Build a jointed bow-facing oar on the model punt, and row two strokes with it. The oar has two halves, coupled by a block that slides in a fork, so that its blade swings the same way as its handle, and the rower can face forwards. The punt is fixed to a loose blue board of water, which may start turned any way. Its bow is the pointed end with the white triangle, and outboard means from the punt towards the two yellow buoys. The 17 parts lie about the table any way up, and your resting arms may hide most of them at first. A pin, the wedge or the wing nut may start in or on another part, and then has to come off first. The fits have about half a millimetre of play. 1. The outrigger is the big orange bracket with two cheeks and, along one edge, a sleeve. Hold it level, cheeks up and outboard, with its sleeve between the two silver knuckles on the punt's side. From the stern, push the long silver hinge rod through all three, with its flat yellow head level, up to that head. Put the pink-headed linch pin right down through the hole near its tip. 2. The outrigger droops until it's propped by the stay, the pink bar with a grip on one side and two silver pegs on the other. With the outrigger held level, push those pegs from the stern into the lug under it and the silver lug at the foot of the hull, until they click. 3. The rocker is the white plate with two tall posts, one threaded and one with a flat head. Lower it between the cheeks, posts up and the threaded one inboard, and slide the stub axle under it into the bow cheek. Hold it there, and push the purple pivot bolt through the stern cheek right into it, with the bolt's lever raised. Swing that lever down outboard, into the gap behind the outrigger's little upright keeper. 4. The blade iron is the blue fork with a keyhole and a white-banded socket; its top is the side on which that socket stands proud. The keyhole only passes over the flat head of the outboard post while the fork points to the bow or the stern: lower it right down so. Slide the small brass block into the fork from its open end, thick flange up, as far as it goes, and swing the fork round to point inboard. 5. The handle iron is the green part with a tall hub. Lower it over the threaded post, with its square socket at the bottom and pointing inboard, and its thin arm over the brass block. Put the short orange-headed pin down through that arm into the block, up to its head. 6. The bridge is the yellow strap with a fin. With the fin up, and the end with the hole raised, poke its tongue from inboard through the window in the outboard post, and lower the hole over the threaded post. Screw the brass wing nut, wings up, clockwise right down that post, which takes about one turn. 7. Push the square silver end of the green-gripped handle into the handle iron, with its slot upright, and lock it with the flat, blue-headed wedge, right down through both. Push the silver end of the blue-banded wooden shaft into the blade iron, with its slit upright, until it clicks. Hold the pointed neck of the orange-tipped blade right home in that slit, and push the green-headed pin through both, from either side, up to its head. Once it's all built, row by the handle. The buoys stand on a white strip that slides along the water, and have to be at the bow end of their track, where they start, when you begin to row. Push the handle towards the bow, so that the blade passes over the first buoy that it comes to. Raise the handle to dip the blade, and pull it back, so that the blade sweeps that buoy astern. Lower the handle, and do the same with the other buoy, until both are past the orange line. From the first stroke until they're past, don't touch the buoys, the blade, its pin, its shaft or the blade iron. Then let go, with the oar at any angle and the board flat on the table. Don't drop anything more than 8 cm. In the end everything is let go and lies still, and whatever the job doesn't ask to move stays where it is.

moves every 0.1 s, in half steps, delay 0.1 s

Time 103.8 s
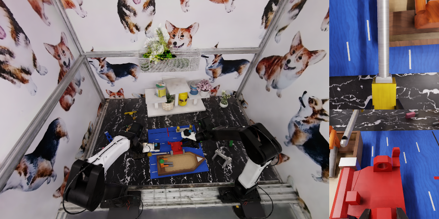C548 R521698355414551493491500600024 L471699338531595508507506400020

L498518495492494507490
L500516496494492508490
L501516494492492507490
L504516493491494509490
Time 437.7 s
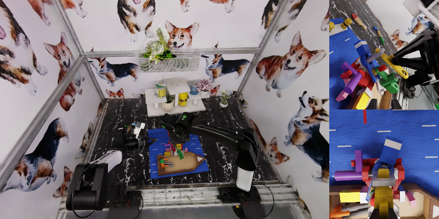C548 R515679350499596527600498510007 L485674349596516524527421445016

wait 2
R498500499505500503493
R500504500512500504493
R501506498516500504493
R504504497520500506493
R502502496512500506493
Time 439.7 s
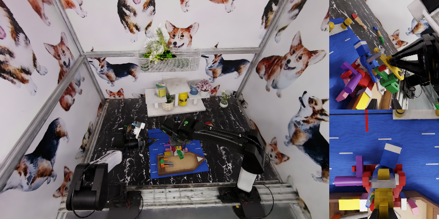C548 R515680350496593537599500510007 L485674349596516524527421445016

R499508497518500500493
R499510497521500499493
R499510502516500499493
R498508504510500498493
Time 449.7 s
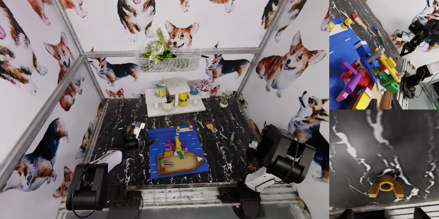C548 R621706323492596474597501477059 L485674349596516524527421445016

R504536497
R504530497
R504530497
R502532496
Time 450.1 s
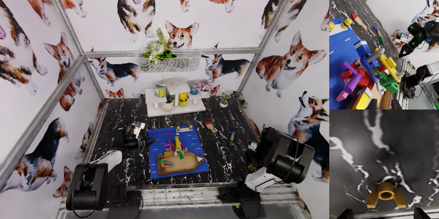C548 R622708323493597475597501477059 L485674349596516524527421445016

R501534494
R499534493
R501526494
R502522496
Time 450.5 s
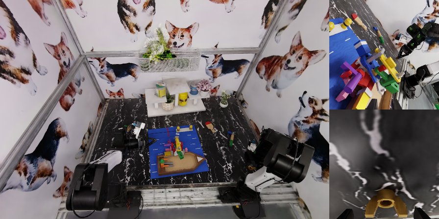C548 R621711322493597476597501477059 L485674349596516524527421445016

R500518496
R500518496
R498516495
R499516493
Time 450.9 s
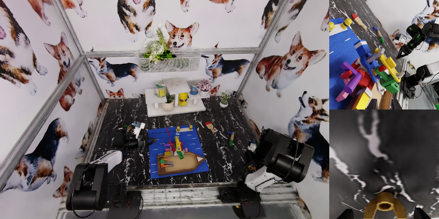C548 R622711323494597476597501477059 L485674349596516524527421445016

R499514493
R500508496
hold
hold
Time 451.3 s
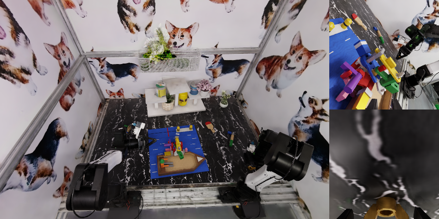C548 R621713322493596475597501477059 L485674349596516524527421445016

hold
hold
hold
R498500499499500502460
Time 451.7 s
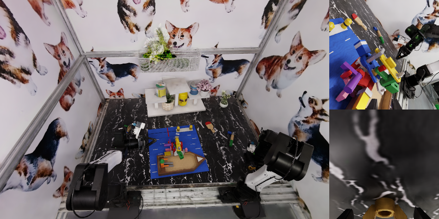C548 R622713322494597475597501477059 L485674349596516524527421445016

R498500499499500502460
R500500500499500502460
R500498500499500502461
R500500500499500502461
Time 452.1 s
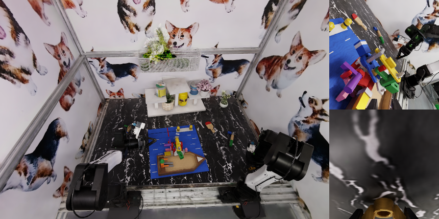C548 R622713322494596474597501478039 L485674349596516524527421445016

R500500500500500500461
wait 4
R500482500
R500462500
R483438502
R469416508
R437410512
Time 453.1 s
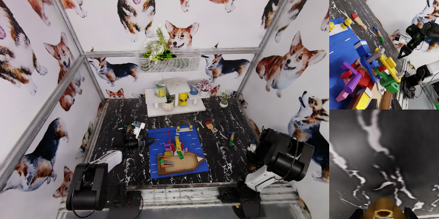C548 R621708322494596474598500478040 L485674349596516524527421445016

R408414513
R406432507500490504490
R419446500500480504490
R435454500501470503490
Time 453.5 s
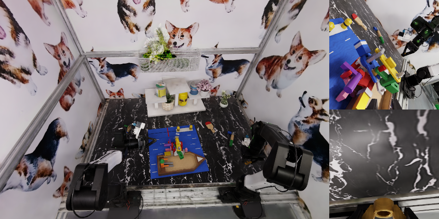C548 R609698325497596473599500488040 L485674349596516524527421445016

R443458502504462502490
R444458507505458503490
R446460508505456503490
R446460508505452503490
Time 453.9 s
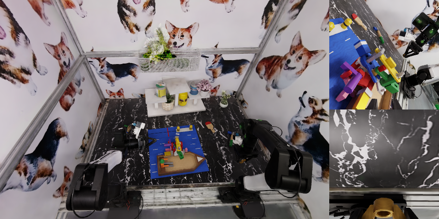C548 R600694326502596473599501511040 L485674349596516524527421445016

R447460506507450504490
R447460506507450504490
R449458507507450504490
R449458507505450503490
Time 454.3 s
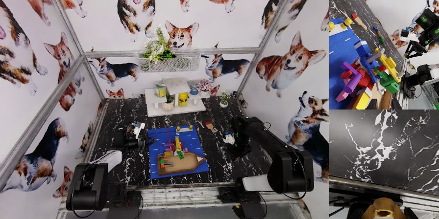C548 R591689327508597475592502538040 L485674349596516524527421445016

R450460505505450503490
R450462505504450502490
R451464504504450502490
R452466506502448501490
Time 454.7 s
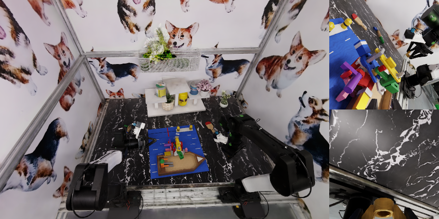C548 R582685329513597480579502561040 L485674349596516524527421445016

R453468507502448501490
R453468507503448499490
R453468507503448499490
R451468508503446499490
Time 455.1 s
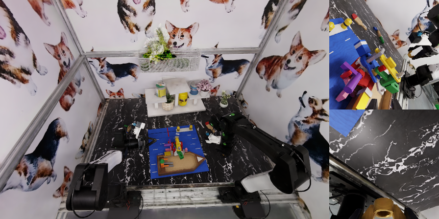C548 R574681330517597485559502580040 L485674349596516524527421445016

R452470509503446499490
R451472508503446499490
R451472508503446499490
R450472510503446499490
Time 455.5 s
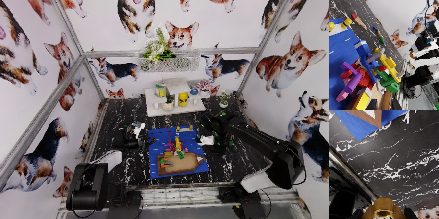C548 R565678332520597490535502594040 L485674349596516524527421445016

R450474510503446499490
R450476510503444499490
R450476510502444496490
R448476509502444496490
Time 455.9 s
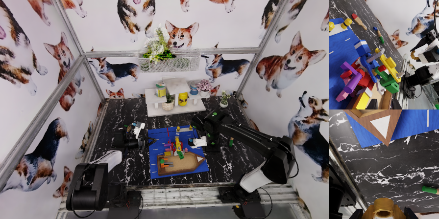C548 R556676333523597496508502600040 L485674349596516524527421445016

R447476511504444497490
R448476509503444499490
R450476510503444499490
R447476511504442497490
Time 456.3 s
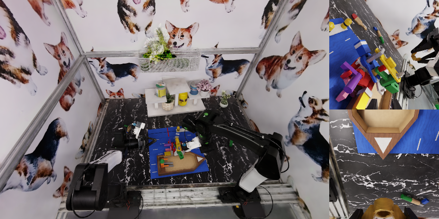C548 R547674335523597503481502598040 L485674349596516524527421445016

R447478511502442496490
R445478510502442496490
R446478508502442496490
R446478508504442497490
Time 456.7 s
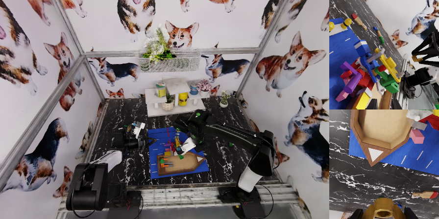C548 R538672336522597510455502589040 L485674349596516524527421445016

R446478508504442497490
R445478510505442496490
R445478510505442496490
R443480509505440496490
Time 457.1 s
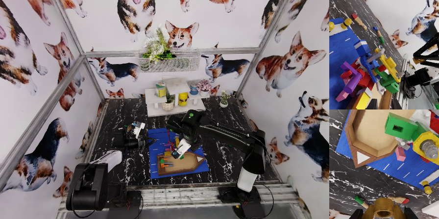C548 R529670338520597516432502573040 L485674349596516524527421445016

R443482509505440496490
R445486510505442496490
R448492509505448496490
R456494506505456498490
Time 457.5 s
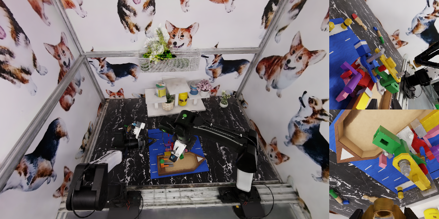C548 R521670339518596521415504552040 L485674349596516524527421445016

R463500506504462500490
R468502506506468501490
R470504505505470503490
R473508504506474501490
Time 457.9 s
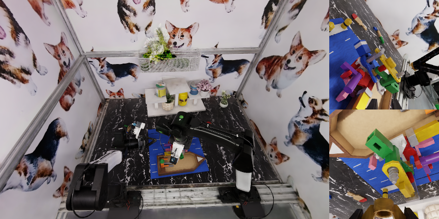C548 R517670340515596524408505538040 L485674349596516524527421445016

R480512503506476501490
R484514501506478501490
R487514500505478503490
R487502500504484505490
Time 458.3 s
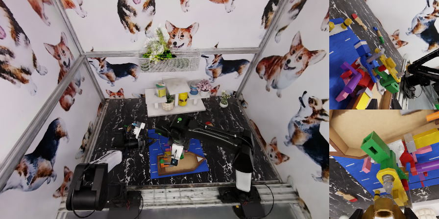C548 R516675340515596525405507529040 L485674349596516524527421445016

R487490500505488507490
R488482501507494508490
R492482498505496507490
R495482497505496507490
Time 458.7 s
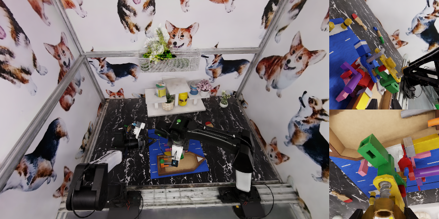C548 R516676340514596526404507526040 L485674349596516524527421445016

R495482497505496507490
R496482498506498505490
R496482498504498505490
R498488499
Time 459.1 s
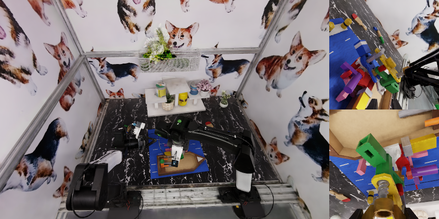C548 R515674340512595528403505524040 L485674349596516524527421445016

R499494502
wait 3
R500502500
R500506500
R502510501499502502490
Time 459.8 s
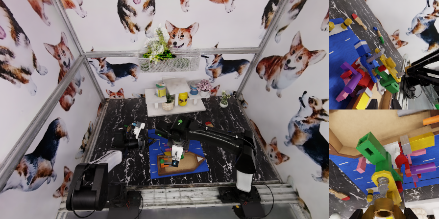C548 R515674340511595528403504524040 L485674349596516524527421445016

R504514500
R505514498
R503512499
R503508499
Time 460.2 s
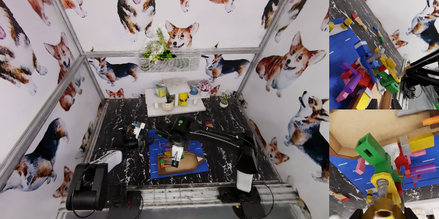C548 R515675340510595529403503524040 L485674349596516524527421445016

R504508500
R504508500
R504508500
R503506499
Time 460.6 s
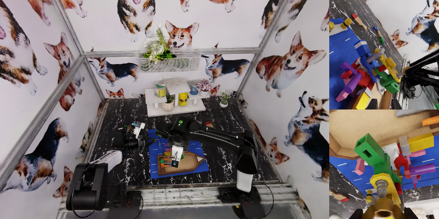C548 R515675340510595529403503524040 L485674349596516524527421445016

R501504498
hold
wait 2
R501506498
R501510498497502501490
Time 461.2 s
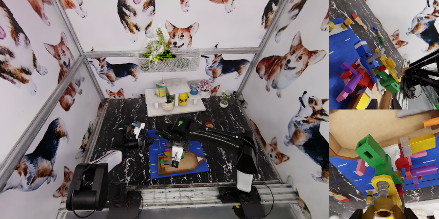C548 R515676339511595528403504524040 L485674349596516524527421445016

R501514498
R500512500
R499512502
R498512504
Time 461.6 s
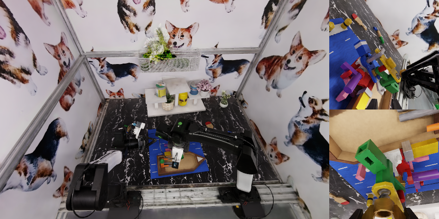C548 R515678339511596527403504524040 L485674349596516524527421445016

R501508503
R501504503
hold
hold
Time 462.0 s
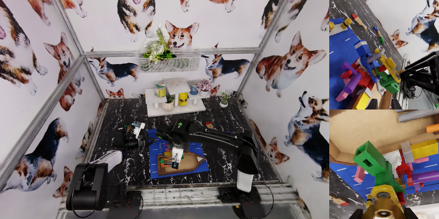C548 R515679339510596527403503525040 L485674349596516524527421445016

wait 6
R500502500498500499514 L482478491
R500502500498500499511 L464456483
R500502500498500499510 L465452481
R498490495 L467446473503506504500
R495478488 L468458463498506508500
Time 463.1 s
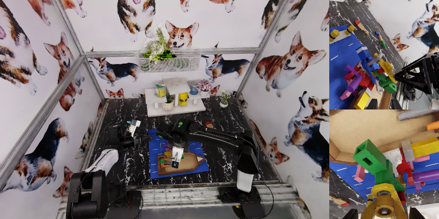C548 R516679340510596527403503525050 L479667349595517527530423444016

R494464486 L461456459502504522500
R495456484 L462456451507504531500
R499470484497514501500 L464460443509504539500
R502488483494528503500 L465468441508504545500
